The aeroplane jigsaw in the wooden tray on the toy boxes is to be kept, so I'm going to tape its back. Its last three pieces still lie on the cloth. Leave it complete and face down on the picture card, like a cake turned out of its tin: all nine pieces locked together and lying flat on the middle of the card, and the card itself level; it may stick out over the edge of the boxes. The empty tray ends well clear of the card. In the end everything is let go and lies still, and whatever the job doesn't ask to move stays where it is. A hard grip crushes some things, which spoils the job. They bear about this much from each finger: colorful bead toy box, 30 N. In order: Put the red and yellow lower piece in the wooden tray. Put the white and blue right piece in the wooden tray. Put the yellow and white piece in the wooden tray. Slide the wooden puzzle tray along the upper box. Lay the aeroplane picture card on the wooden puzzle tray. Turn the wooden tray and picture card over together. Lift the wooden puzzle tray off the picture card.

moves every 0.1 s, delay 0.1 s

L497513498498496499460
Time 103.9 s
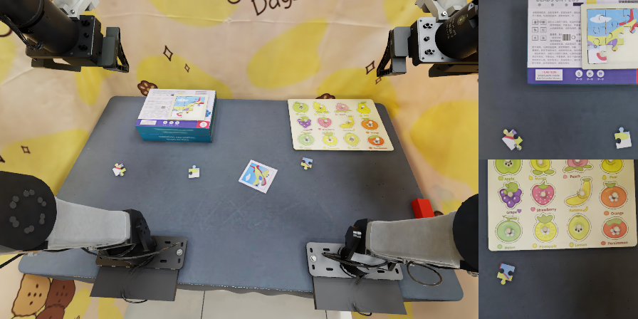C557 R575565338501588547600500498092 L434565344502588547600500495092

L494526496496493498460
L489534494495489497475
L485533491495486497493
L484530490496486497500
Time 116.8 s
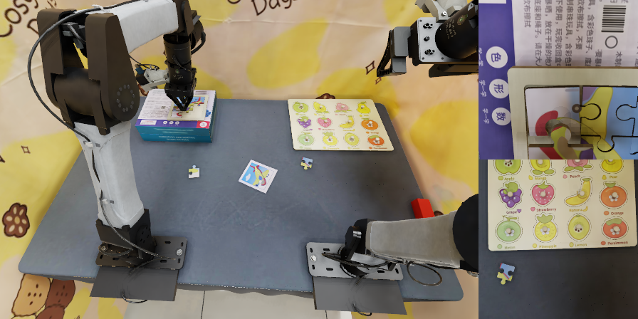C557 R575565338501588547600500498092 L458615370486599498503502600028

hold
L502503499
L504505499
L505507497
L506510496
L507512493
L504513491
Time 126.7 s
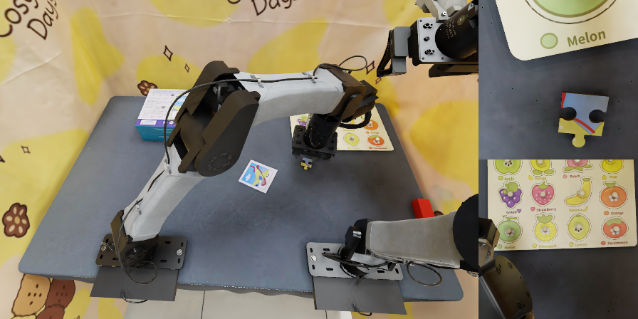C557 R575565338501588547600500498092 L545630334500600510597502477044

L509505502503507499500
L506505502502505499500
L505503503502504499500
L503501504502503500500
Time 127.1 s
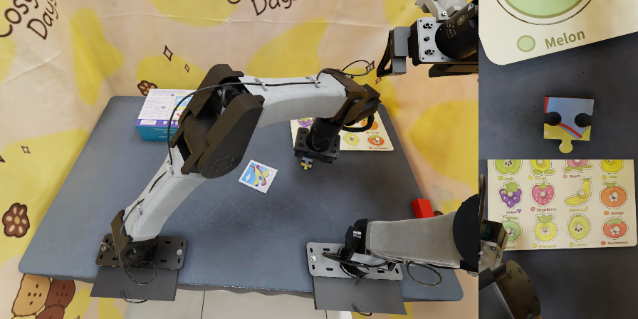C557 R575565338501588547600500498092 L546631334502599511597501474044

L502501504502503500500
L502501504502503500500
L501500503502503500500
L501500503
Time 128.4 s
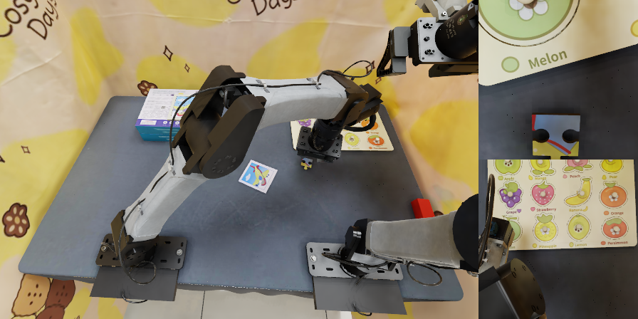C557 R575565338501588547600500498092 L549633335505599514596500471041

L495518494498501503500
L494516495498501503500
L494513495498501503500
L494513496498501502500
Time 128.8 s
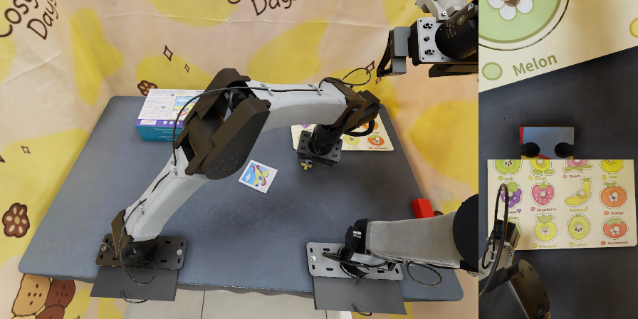C557 R575565338501588547600500498092 L549636335504599514595500469041

L494513496
L493513495498500503500
L493511495498500503500
L494510496498500502500
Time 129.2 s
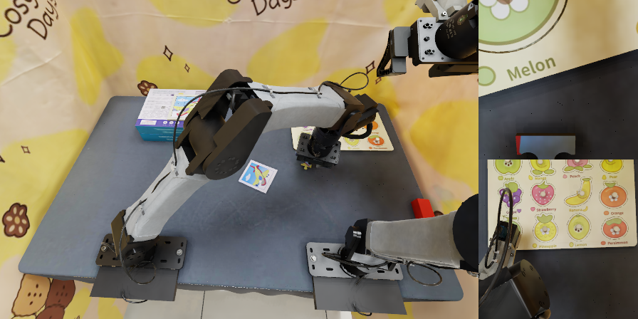C557 R575565338501588547600500498092 L549638335504599514595500469041

L494509496
L493508496498500502500
L494507496498500502500
L494506496498500502500
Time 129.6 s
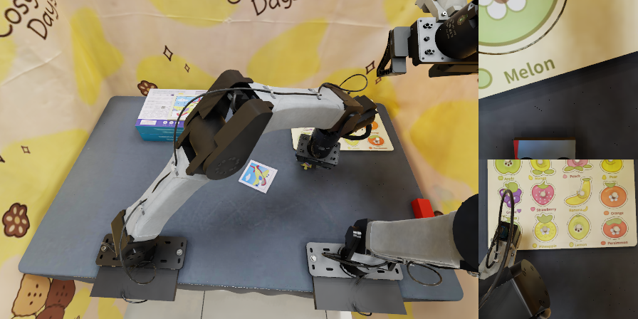C557 R575565338501588547600500498092 L549639335504599514595500469041

L495504497
L496503497
L496503497
L497501498
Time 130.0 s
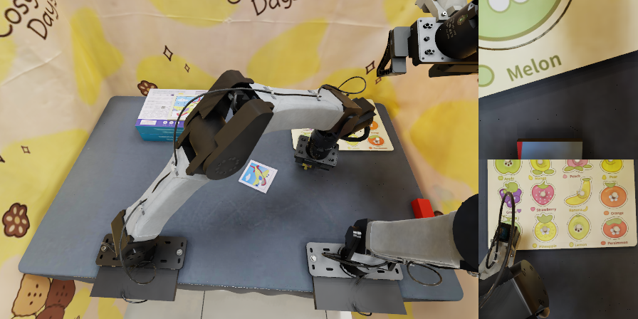C557 R575565338501588547600500498092 L549640334504599513595501469041

L497501498
L497501497
L497501498
L498501498
L498501499
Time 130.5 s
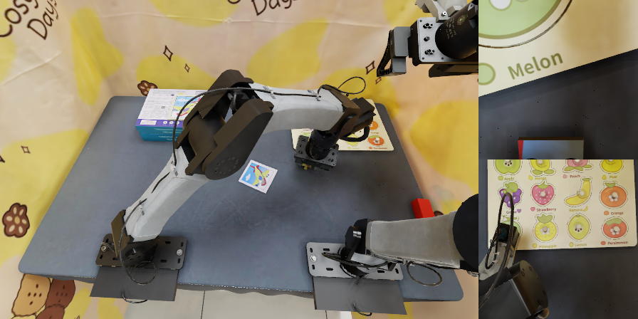C557 R575565338501588547600500498092 L549640334504599513595501469041

hold
L499501500499500501492
L500501500499500501492
L500501500500500500484
L501501501501500500484
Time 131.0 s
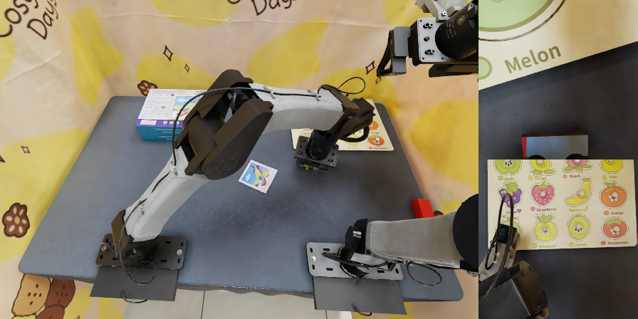C557 R575565338501588547600500498092 L548640333504599512595500469028

L500501502501500501484
L499501502501500501492
L500501502501500500492
L500501502501500500492
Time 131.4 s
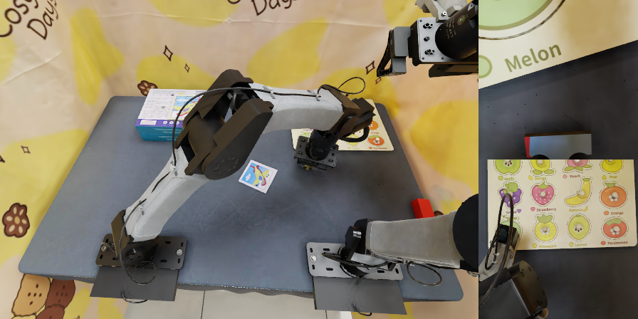C557 R575565338501588547600500498092 L548640333504599512595500469028

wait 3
L500497501
L501493502501500499490
L502485503
L502477502
L496464506501503499490
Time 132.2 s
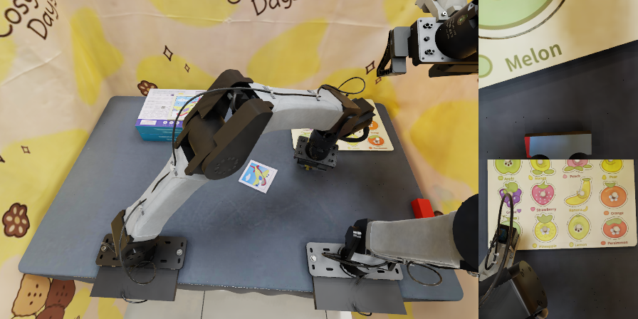C557 R575565338501588547600500498092 L547639333502599511595502468028

L493452512502507497490
L491447521503512493490
L487441529504516490490
L488443527504516489490
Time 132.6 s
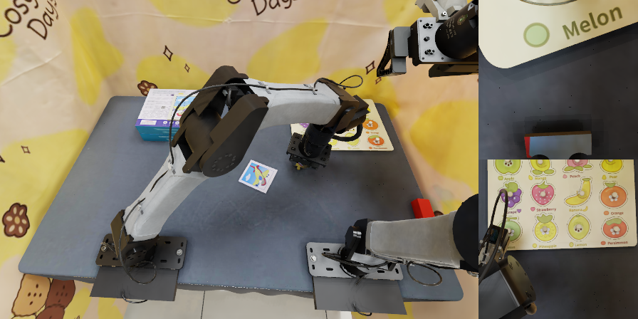C557 R575565338501588547600500498092 L540634336497600508592506460028

L482450522503519491490
L478459519501521493490
L480465516501520494490
L478464519502521493490
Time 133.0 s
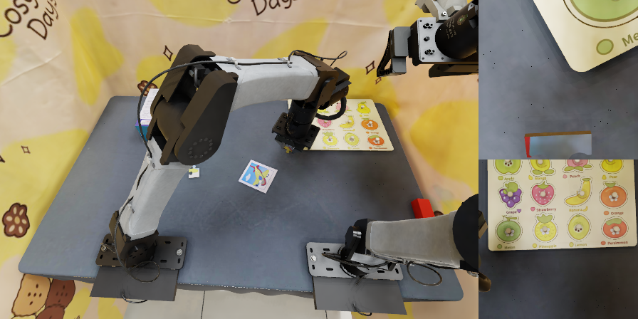C557 R575565338501588547600500498092 L530627342500600507584504446028

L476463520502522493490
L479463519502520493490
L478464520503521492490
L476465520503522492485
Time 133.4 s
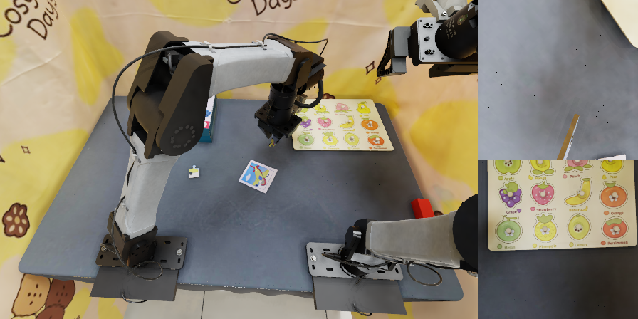C557 R575565338501588547600500498092 L520624348500600505573503432018

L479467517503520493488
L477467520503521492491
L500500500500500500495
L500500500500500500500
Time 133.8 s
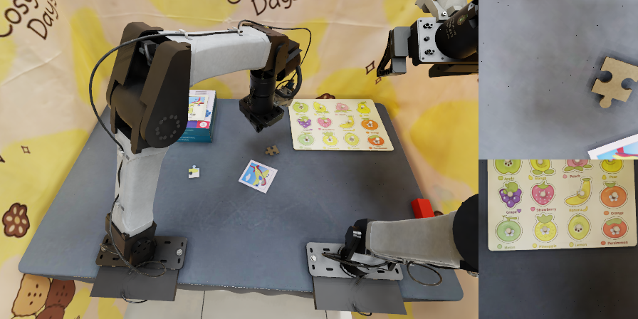C557 R575565338501588547600500498092 L511622353501600503562501422000

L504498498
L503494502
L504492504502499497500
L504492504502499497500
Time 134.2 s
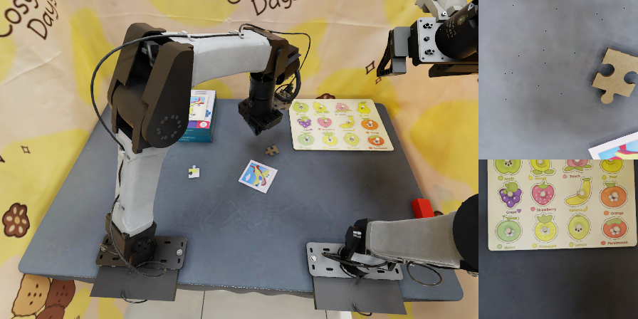C557 R575565338501588547600500498092 L512623351499600501563501422000

R495510501498493497460 L501486501500493492524
R491519502495486495460 L499480499498487486524
R486527503493480493475 L496473498497482481515
R482528504493476492493 L499463499498479476500
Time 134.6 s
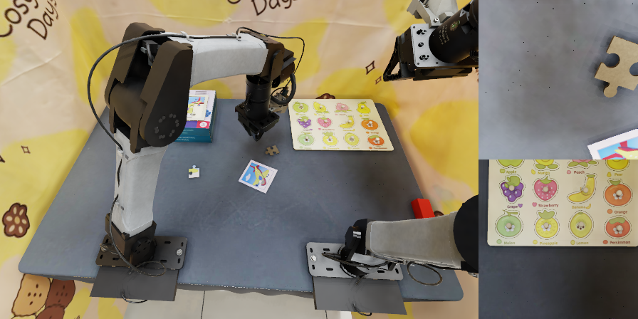C557 R573569338499590543600498507050 L508625349502600496569496428023

R480528505493475491500 L501458498498478475500
R480528506493475491500 L501460496497478475500
R480529506493475492500 L501464494496478475500
R481529506493474492500 L500466494495479475500
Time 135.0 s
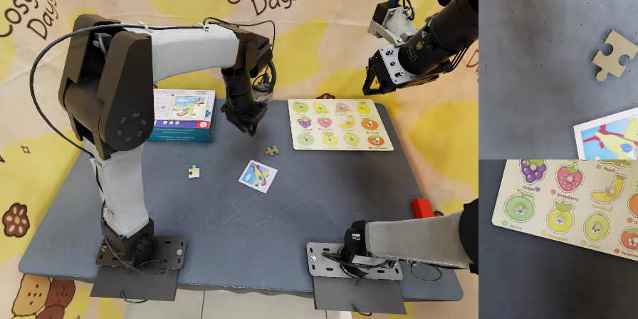C557 R566577340496593537594492532047 L505619348523597496580479445023

R480529505494474493500 L499465493495479475500
R479528505494473494500 L498465494496479475500
R478528504494473494500 L498465493496479475500
R478529505494473495500 L497466493495479475500
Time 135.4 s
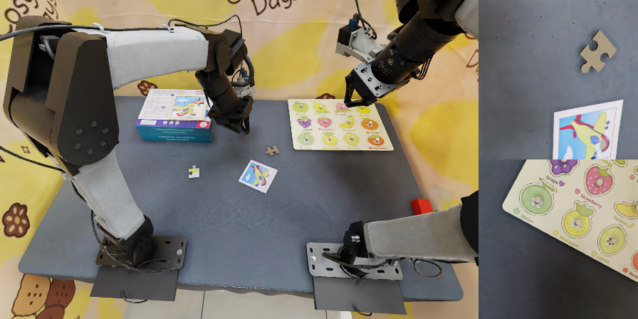C557 R560585342494595530583488555047 L501614345542591498585460464023

R478529505494473495500 L496467493495480475500
R478529504494473496500 L495468493495480476500
R477529504494472497500 L494468492494480476500
R476529503494472497500 L493468492494480476500
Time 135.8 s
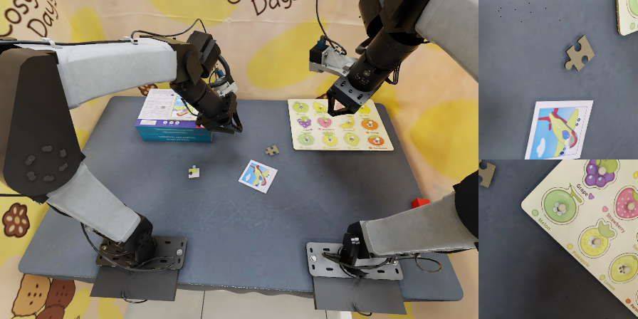C557 R554593344492597522565488575047 L497610343558581504581443486023

R475529503494472499500 L492469492495480476500
R474529503494471500500 L491469492495481476500
R474529502494471501500 L490471491494481476500
R473529502495471501500 L489472492494482476500
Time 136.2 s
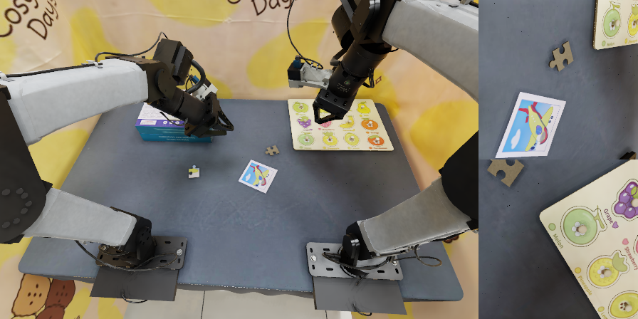C557 R547601346490598515543491590047 L491607341571569515569428506023

R473529501495471502500 L495475493495488481500
R473529500495471503500 L501477496497494487500
R473530500495471503500 L505480499500498491500
R473530500495471504500 L504482501503499493500
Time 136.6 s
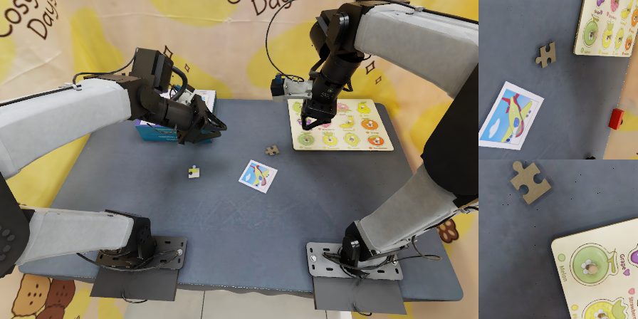C557 R540609348487599508517494598047 L489605338576562519559422518023

R473530499495471505500 L503482502504500494500
R474530499495471505500 L503482502504500495500
R475528499495472506500 L503485502504500496500
R477525499496474506500 L502488503503500497500
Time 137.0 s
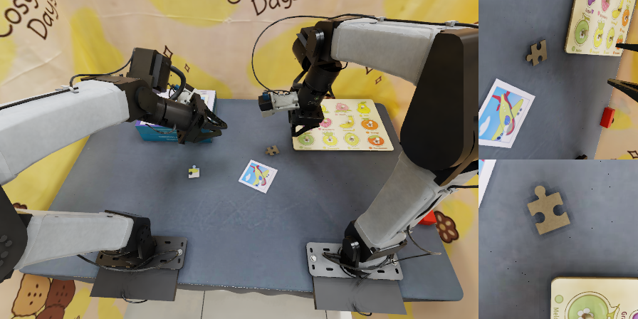C557 R534618349484599499491500600047 L490602338578559521556419517023

R480519501498478506500 L501492502
R482514502499482506500 L500496502
R484512502500486505500 L500496503
R486510502500489505500 L500497503
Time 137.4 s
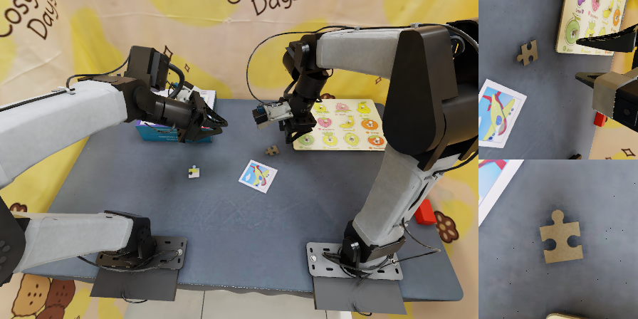C557 R530624349483598493473502596047 L490601338579557521555418517023

R487509501500491505500 L500497503
R488510500499493504500 L500497503
R489511499498493504500 L500497502
R489512498497493504500
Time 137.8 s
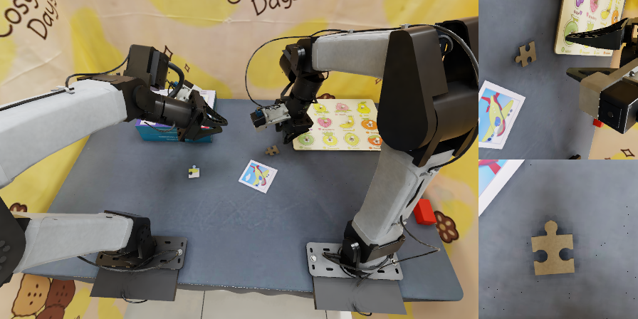C557 R529626350481598493468501595047 L490600339579557521555418516023

R490510498498494504500
R491506499499495504500
R492504498499497503500
R492503497498497503500
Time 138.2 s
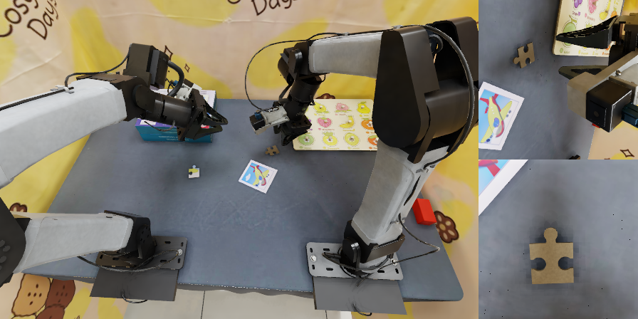C557 R528628350481598492465501594047 L490600339579557521555418516023

R492503497498498503500
R493503498498498503500
R494503498499498502500
R496502499
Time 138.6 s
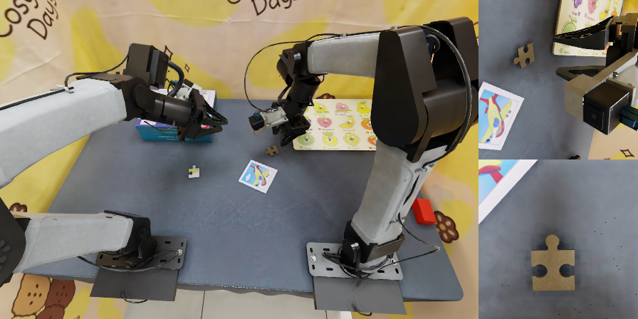C557 R527629350479597490464501593047 L490600339579557521555418516023

R497500500
hold
hold
hold
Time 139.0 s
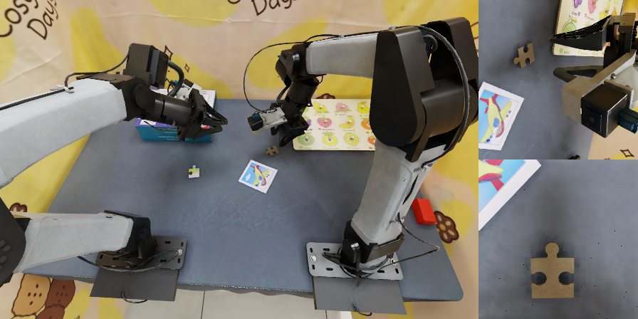C557 R526629350479597490463501593047 L490600339579557521555418516023

hold
R499509498500500499500
R498516495501500497500
R498521491500500496500
R502522489498501495500
R505519493498502495500
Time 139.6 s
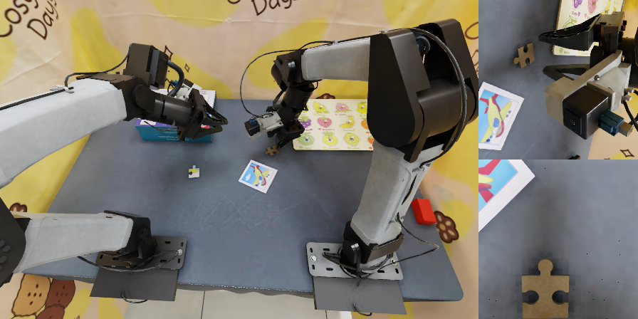C557 R524633349479597492460498592047 L490600339579557521555418516023

R507516495499503495500
R507513495499503496500
R506512495499503496500
R506512495499502496500
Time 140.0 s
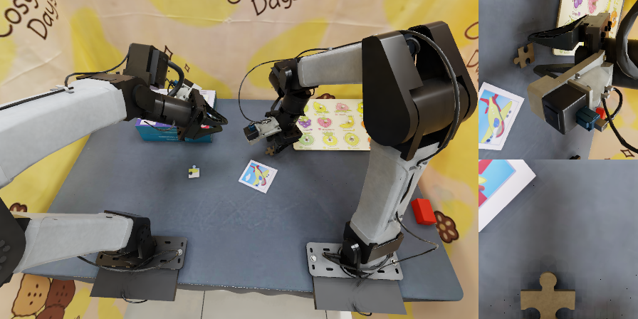C557 R524637349480598493461498592047 L490600339579557522555418516023

R506512495498502496500
R506511495498502496500
R506510495499502496500
R506508495499502496500
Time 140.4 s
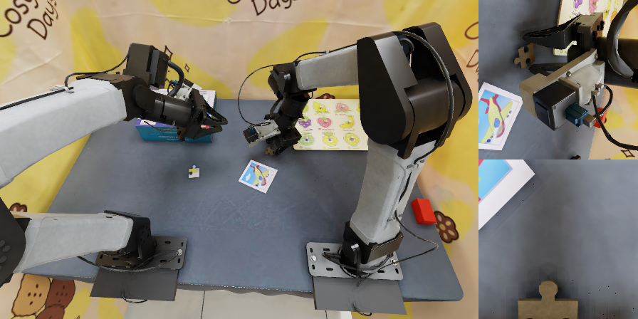C557 R524639349480598493460499592047 L490600339579557522555418516023

R506506495499502496500
R506505496499503497500
R506505496499502497500
R506505496499502497500
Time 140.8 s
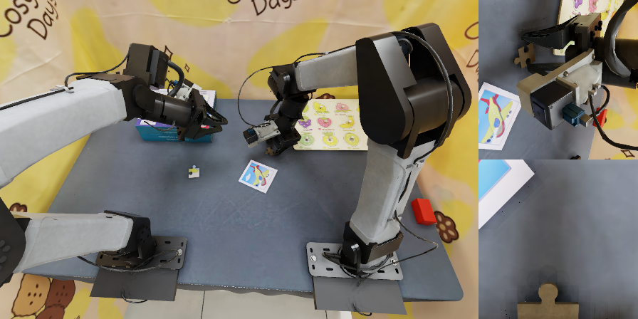C557 R524639349481598493461499592047 L490600339579557522555418516023

R506505495499502497500
R506505495499501497500
R506505495499501497500
R506505495499501497500
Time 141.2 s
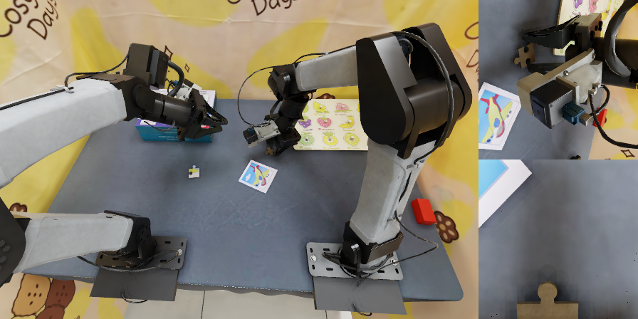C557 R524639349481598493462499592047 L490600339579557522555418516023

R506505495499501497500
R506505495498501497500
R506505495498500497500
R505505495499500497500
R506504496499500497492
R506503495499500497492
R505502497499500497484
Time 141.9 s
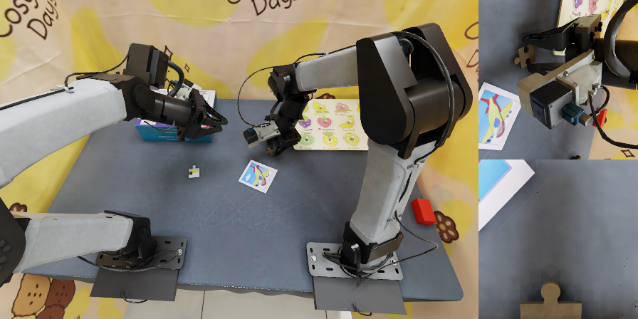C557 R524639348481598492462500593040 L490600339579557522555418516023

R504502498500500498484
R504502499500500498484
R504502498500500498484
R504502499500500498492
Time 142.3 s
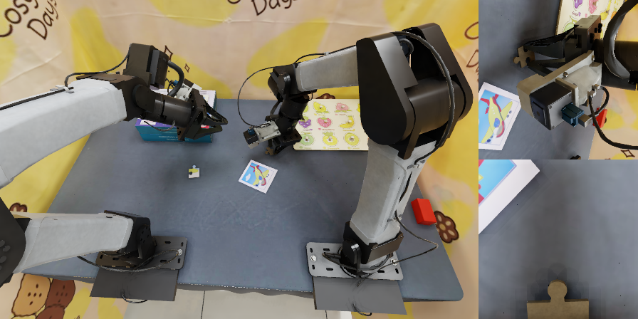C557 R524639348482598492462500593028 L490600339579557522555418516023

R504502499500500498492
R503502498500500498492
R503502498
R503502498
R503502498
R503502498
R503502498
R503502498
R502500499
R502497500501500499490
R501493501502500500490
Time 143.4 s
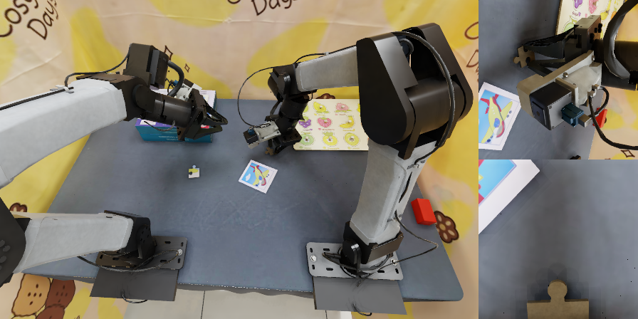C557 R524639348482598492462500592028 L490600339579557522555418516023

R501488503504500501490
R501482503504500501490
R501477503504500500490
R498474504501502508490
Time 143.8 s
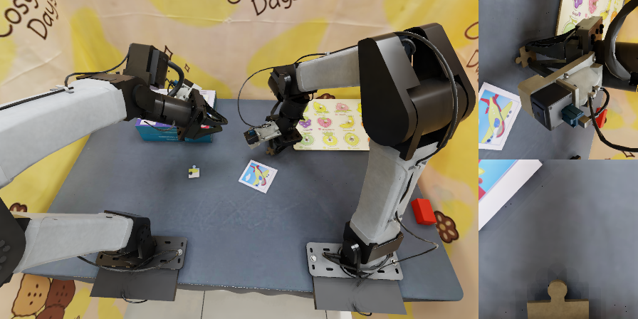C557 R525639348483598493462500592028 L490600339579557522555418516023

R496472505498503515490
R492471506496504522490
R491469509496504526490
R487468510497504528490 L506505501
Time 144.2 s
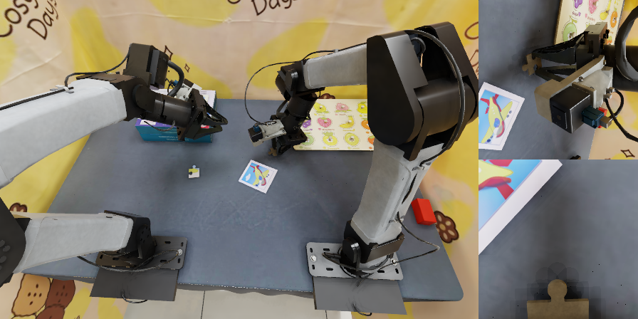C557 R527636346472595486466504594028 L490600339579557522555418516023

R485469510497503530490 L511510502
R485471508496503530490 L518518504499499501500
R485473508495503530490 L523530500494499502500
R485476507494503530490 L524539498491498503500
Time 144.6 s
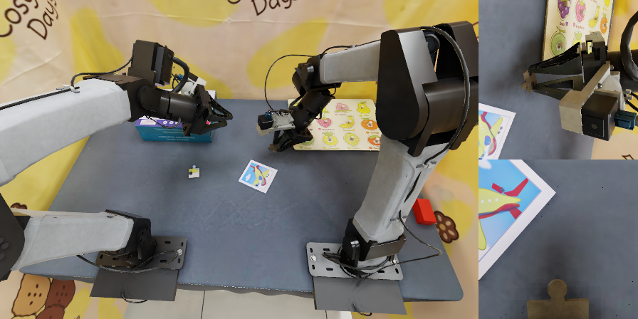C557 R526632345451585481471504596028 L495600343580554525554416508023

R486477508495504530490 L523542497490496504500
R488478510499503523490 L522542497491496504500
R490479511502502517490 L520540497491495503500
R491481511503501511490 L512535495491496503500
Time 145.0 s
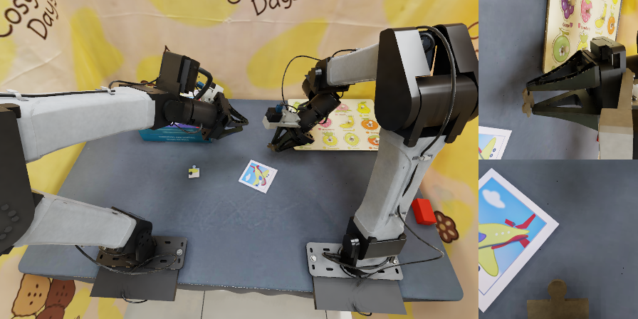C557 R523630344435572477473506596028 L504608345579556524555417509023

R494484511503501508490 L510532494491496503500
R496486511503501507490 L510528495493497503500
R496486511503501506490 L510528494493497503500
R497489509502501505490 L508527494493497503500
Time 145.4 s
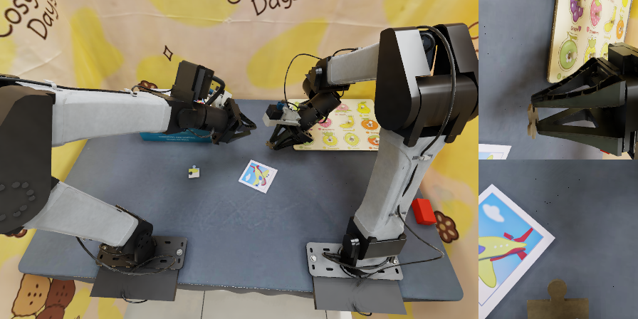C557 R522628346432570478473503596028 L509613345578557524556418512023

R498493505501501503490 L504523493494497502500
R499497502 L503522493494498502500
L503521492494498502500
L504522492494499503500
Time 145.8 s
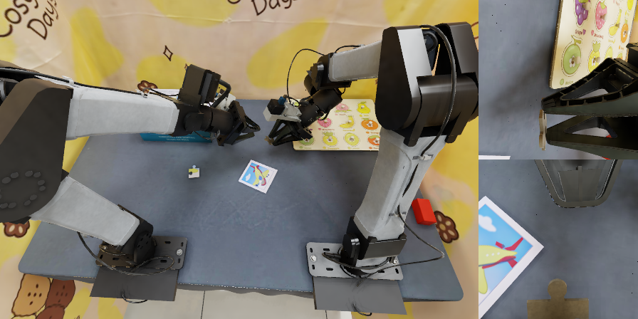C557 R522626347429568479473502596028 L511615346578558524556418514023

L505521492495499503500
L505520494495499502500
L503517494496499501500
L501515494496498501500
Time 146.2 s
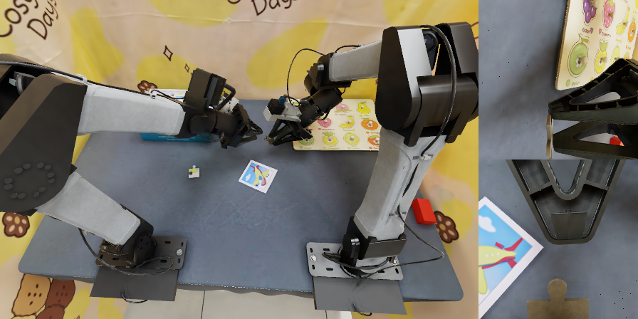C557 R522626347429568479473501596028 L512618346577559524557419514023

L500513493496499502500
L499514491495499502500
L499514491495499502500
L499514491495499502500
